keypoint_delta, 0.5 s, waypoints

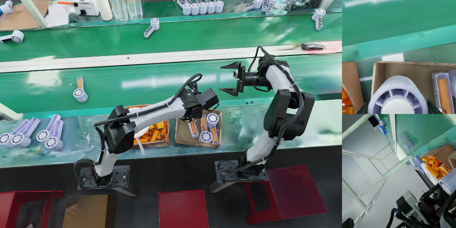R 212 661 518, -95 23 21, 5 79 -60, 91. L 67 764 422, 1 87 50, 99 6 -11, 59. Camera 899, -2 89 46, 100 2 0

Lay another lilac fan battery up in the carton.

R500500500500496503500504497 L500541503460496507541501497
